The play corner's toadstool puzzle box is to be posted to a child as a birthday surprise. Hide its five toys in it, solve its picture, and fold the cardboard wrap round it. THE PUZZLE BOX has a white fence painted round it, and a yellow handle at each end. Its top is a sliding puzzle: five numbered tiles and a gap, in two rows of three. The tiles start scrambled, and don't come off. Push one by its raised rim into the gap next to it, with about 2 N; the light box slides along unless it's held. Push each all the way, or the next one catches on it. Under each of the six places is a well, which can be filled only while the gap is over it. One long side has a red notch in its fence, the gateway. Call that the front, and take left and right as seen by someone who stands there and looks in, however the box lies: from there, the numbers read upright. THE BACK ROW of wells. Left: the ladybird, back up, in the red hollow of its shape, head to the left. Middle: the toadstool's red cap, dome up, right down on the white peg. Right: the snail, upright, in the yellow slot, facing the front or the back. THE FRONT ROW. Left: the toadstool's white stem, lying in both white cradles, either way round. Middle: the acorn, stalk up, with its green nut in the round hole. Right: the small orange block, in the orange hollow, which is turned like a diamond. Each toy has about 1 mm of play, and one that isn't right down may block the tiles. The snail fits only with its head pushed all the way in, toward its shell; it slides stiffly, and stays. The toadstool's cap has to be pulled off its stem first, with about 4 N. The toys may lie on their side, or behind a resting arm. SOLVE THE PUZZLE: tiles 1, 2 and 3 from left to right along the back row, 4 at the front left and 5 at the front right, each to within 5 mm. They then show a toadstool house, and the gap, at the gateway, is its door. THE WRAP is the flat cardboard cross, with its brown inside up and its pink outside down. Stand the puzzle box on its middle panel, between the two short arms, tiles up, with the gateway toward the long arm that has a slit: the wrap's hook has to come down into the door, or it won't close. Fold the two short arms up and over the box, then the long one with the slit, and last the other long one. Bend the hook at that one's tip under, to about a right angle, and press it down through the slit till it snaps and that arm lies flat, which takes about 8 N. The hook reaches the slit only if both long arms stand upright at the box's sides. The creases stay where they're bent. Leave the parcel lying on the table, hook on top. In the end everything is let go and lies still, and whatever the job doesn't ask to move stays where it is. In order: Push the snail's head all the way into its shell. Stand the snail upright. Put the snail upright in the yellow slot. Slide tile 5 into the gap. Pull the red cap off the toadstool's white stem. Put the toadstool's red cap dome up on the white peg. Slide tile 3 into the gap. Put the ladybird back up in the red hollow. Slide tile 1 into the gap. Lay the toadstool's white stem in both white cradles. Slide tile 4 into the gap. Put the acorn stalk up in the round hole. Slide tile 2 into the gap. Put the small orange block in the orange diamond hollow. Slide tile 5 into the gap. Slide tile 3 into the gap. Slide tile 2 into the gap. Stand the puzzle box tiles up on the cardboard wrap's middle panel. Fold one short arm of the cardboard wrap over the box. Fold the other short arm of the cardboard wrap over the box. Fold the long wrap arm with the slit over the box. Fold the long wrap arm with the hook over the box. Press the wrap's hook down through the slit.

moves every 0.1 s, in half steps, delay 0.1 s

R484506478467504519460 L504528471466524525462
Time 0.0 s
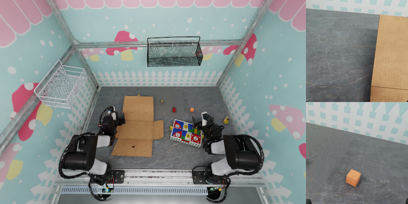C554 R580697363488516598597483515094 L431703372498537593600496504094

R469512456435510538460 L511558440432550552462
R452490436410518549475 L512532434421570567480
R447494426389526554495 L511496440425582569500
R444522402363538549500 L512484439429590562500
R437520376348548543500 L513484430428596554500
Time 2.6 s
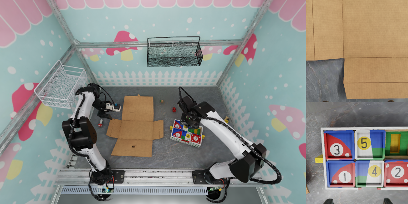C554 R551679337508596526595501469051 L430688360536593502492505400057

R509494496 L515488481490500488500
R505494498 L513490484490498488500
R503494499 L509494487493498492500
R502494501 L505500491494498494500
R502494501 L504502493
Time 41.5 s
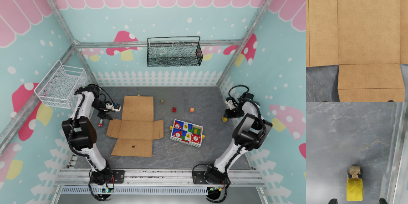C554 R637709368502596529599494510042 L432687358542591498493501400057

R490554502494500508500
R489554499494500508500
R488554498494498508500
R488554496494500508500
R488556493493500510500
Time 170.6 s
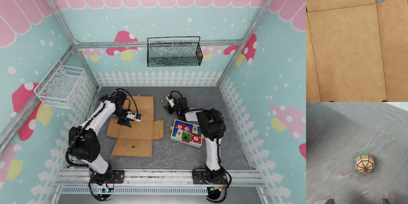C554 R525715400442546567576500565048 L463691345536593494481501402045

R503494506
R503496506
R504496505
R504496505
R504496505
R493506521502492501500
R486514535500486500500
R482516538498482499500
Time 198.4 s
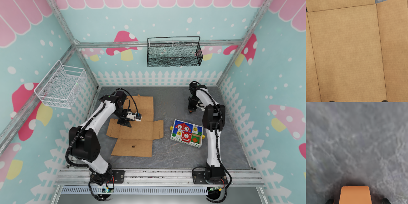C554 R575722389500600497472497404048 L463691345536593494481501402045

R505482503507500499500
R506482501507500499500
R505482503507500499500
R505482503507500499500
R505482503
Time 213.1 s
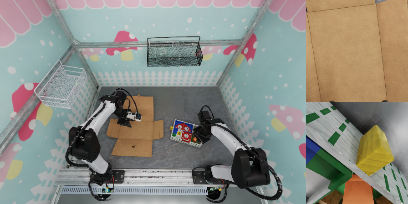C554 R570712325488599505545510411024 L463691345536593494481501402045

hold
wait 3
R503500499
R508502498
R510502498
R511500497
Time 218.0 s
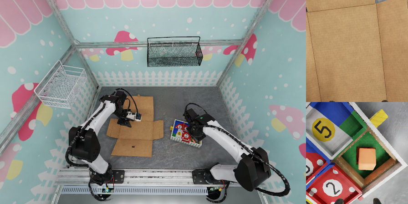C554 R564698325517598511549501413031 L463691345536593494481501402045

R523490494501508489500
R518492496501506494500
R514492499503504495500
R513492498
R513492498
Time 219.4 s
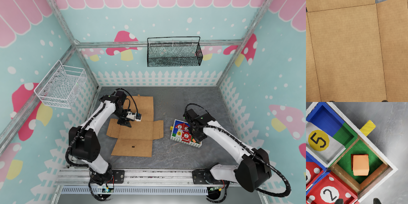C554 R567697324521597511546500411031 L463691345536593494481501402045

hold
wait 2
R496508500489494521500
R488518498479486543500
R488526501475488555500
R483530502478486558500
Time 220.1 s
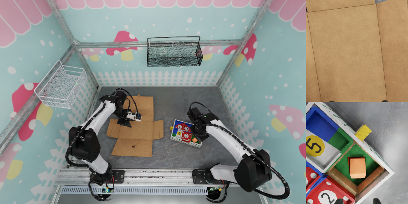C554 R570698324511599505543500410031 L463691345536593494481501402045

R483538502481488549500
R486544501483490541500
R485546499488492527500
R486542501492494519500
R483534498495494513500
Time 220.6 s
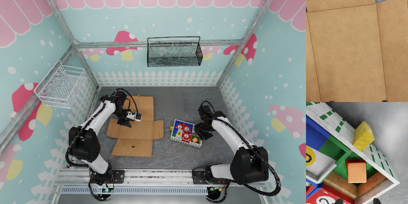C554 R571704325492600496543500410031 L463691345536593494481501402045

R485530499496496512500
R487526495495496509500
R487524495495496509500
R487522495494496508500
R488520496494496508500
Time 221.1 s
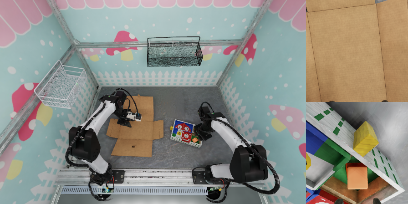C554 R571706325491600496544500410031 L463691345536593494481501402045

R488518496495496509500
R487516495495496509500
R487514495495496509500
R488514493495496509500
R488514493495496509500
R488514493495496509500
R488514493495498509500
R488514493495498509500
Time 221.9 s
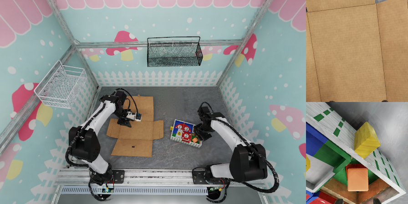C554 R571707325491599495544500410031 L463691345536593494481501402045

R489512494496498507500
R492510498497498505500
R492510498497498505500
R493510496497498505500
R493510496497498505500
R493510496497498505500
R493510496497498505500
R493510496497498505500
R494508499
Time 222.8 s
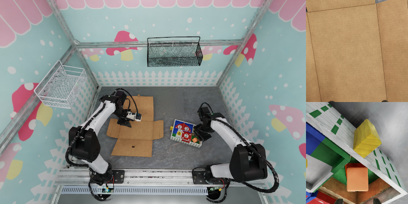C554 R570707324489599495544500410031 L463691345536593494481501402045

R496506500
R497502501
hold
R498510504
R499518506502500501500
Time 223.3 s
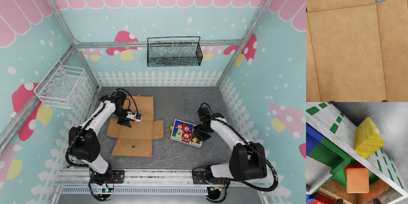C554 R570708325488599494545500411031 L463691345536593494481501402045

R499518506
R498516504
R499514506
R498516504
R499516502
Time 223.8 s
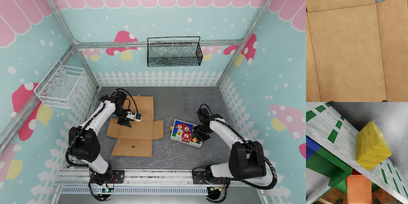C554 R570712325488599495545501411031 L463691345536593494481501402045

R500516500
R500512500498500499500
R499512497
R500506500
hold
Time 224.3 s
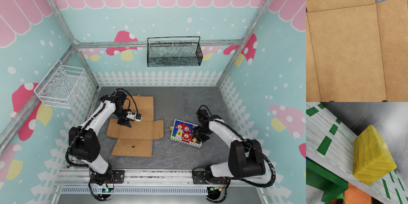C554 R570714324488599494545500411031 L463691345536593494481501402045

hold
hold
R498502499500500500494
R498502499500500500494
R498502499500500500488
R498500499500500500488
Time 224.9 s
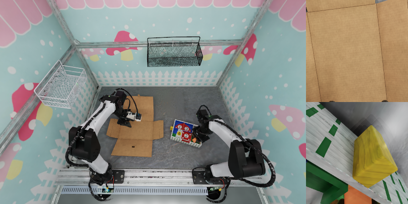C554 R570714325488599494545500411024 L463691345536593494481501402045

R498500499500500500488
R498500499500500500488
R498500499500500500494
R498500499500500500494
R500500500500500500494
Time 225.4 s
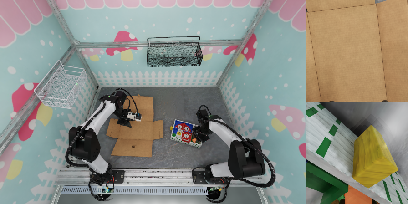C554 R570714325488599494545500411023 L463691345536593494481501402045

R501500498500500500504
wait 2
R502486492496500500500
R501474485494500499500
R502458483492500498500
R504446484493500496500
R520426497501498489500
R535414507509496482500
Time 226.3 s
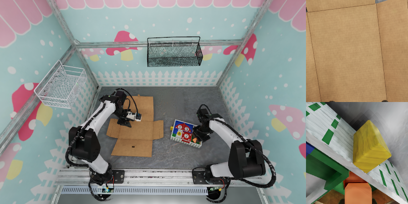C554 R570709323488599491545497411023 L463691345536593494481501402045

R580430533526494460500
R618454551537494438500
R644474554542496425500
R650482559546494422500
R648488559548496423500
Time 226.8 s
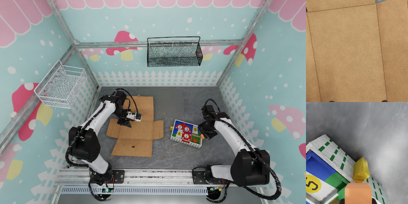C554 R586703329517598509547500412023 L463691345536593494481501402045

R642486565549496424500
R620504560546498436500
R600518555540500446500
R572528543530502461500
R552528534523502474500
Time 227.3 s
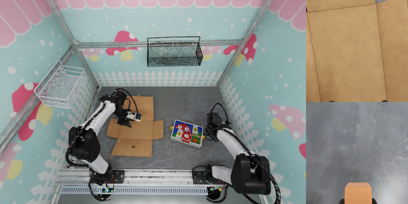C554 R605712332545586525549499413023 L463691345536593494481501402045

R534520530517502482500
R524514522512502486500
R518504521511502488500
R517500518510504490500
R516500513507504490500
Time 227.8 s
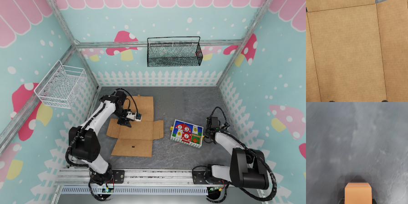C554 R607718333548583528550500413023 L463691345536593494481501402045

R512502507504504493500
R512502504503502495500
R508502502
R508502502
R508502502
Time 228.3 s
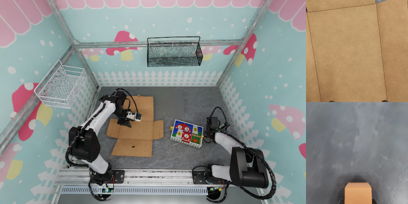C554 R608718334550582529549500413023 L463691345536593494481501402045

R506502501
R506502501
R506502501
R506502501
R506502501
R506502501
R505502498
R505502498
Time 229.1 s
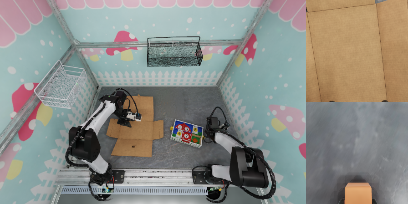C554 R608718335550581529549501413023 L463691345536593494481501402045

R505502498
R504502497
R504502497
R504502497
R504502497
R504502497
R504502497
R504502497498502499519
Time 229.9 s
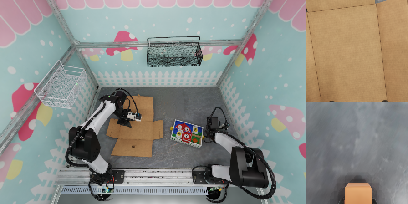C554 R609718335551581529549501413023 L463691345536593494481501402045

R502502496498502499519
R501500498499500497513
R502490505
R502488508
R502486510
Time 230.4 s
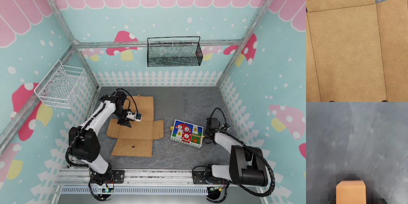C554 R609720333550582527549498413042 L463691345536593494481501402045

R502486510
R502486510
R501488503501502498500
R501492494496502498500
R485470481492500502500
R470446471490498506500
R467432480485496524500
R466430496482494542500
R475440500475496555500
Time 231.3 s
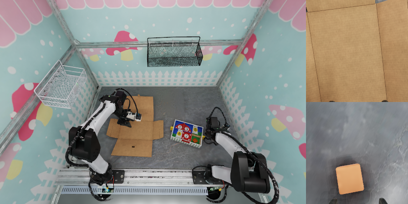C554 R606713330544587521550496413042 L463691345536593494481501402045

R476450494471496559500
R484456500475496550500
R493454512483498541500
R493464510490498527500
R488476505495496518500
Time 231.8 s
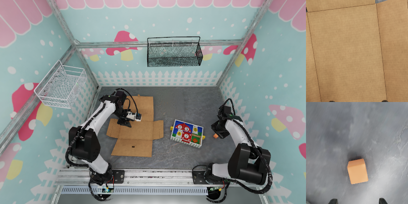C554 R608705334520597509547498412042 L463691345536593494481501402045

R482486495496496512500
R486488497498496508500
R490486502
R493484505
R494484506
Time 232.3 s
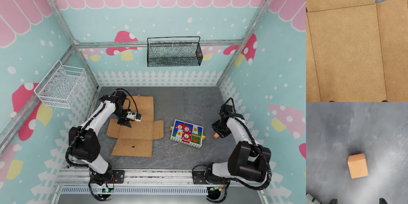C554 R606705332517598507549498413042 L463691345536593494481501402045

R494484508
R495484509
R495484509
R495484509
R495484509
R495484509
R496486507
R497490505
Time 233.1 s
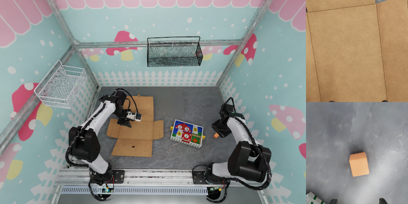C554 R606704333516598508549499413042 L463691345536593494481501402045

R497496501
hold
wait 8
R514522512501478503500
R528548524503454504500
R532566521500460504500
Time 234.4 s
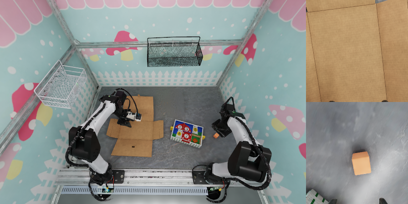C554 R607704334514599509555500417042 L463691345536593494481501402045

R525578513498472504500
R510568503498486504500
R504554500499494502500
R503542499
R501536498
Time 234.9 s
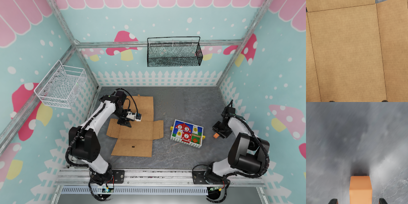C554 R611714335511599509564500423042 L463691345536593494481501402045

R499532493496500503500
R498530490
R498526490
R498522490
R498520490
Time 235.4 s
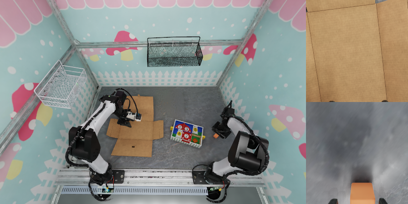C554 R611716336511599509564500423042 L463691345536593494481501402045

R497520489
R497520489
R497520489
R498520487
R498522487
R498518490
R499514493
R500512496
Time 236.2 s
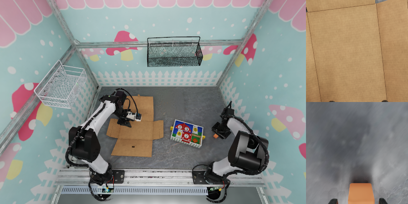C554 R610717335510599509564500423042 L463691345536593494481501402045

R499512493
R499512493
R499512493
R499512493
R499512493
R498510495
R499506497
hold
R500502500500500500492
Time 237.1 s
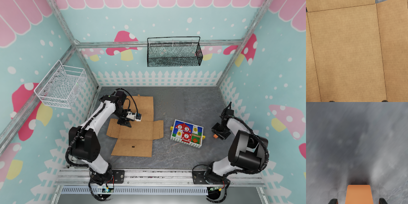C554 R610719334510599508564500423042 L463691345536593494481501402045

R500502500500500500492
R500502500500500500484
R499500497500500500484
R499502497500500500484
R499500497500500500485
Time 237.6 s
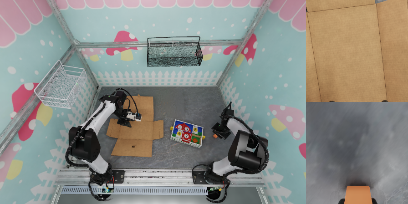C554 R610719335510599508564500423023 L463691345536593494481501402045

R499500497500500500486
R499502497500500500492
R499502497500500500492
R499500497500500500492
hold
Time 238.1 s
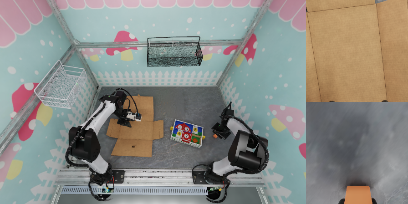C554 R610719335510599508564500423023 L463691345536593494481501402045

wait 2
R489468478491506504490
R478434461483510507490
R456392463488520505490
R441360475497528501490
R404388480506538497490
R375434474505546498490
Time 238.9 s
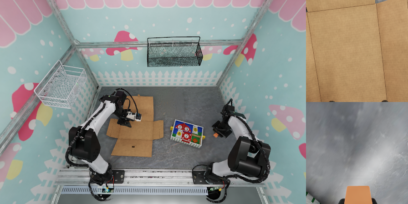C554 R602702333509599507558501418023 L463691345536593494481501402045

R357476462501546498490
R357494458498546499490
R385512461498532495490
R413522467499518493490
R459518478501514494490
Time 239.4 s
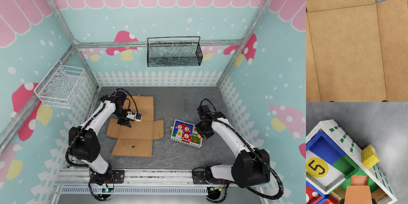C554 R572703326508600504550500413023 L463691345536593494481501402045

R490506493504514493490
R507494504506512494490
R509492505506508494490
R508494502504506493490
R508494502504504493490
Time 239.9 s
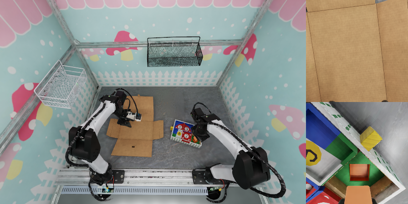C554 R570704325508600504546500411023 L463691345536593494481501402045

R509494500504504493490
R509494500503504495490
R510494498501502494490
R510492498501502494490
R507492499501502494490
R507492499501502494490
R507492499503502495490
R509492500503502495490
R508492502503502495490
R507492499501502494490
R507492499501502494490
R507492499503502495490
R509492500503502495490
R506492501503502495490
R507492499503502495490
R507492499501502494490
R507492499501502494490
R507492499501502494490
R509492500503502495490
R506508506506504494490
R504520509507504495490
R502526508506504497490
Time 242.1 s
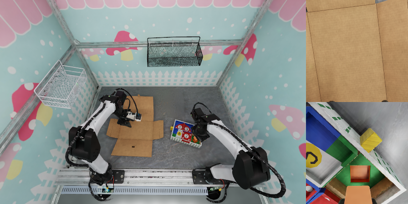C554 R570706325509599505545500411023 L463691345536593494481501402045

R502524508506504497490
R502520508
R503520504502502496490
R504514502
R504514500
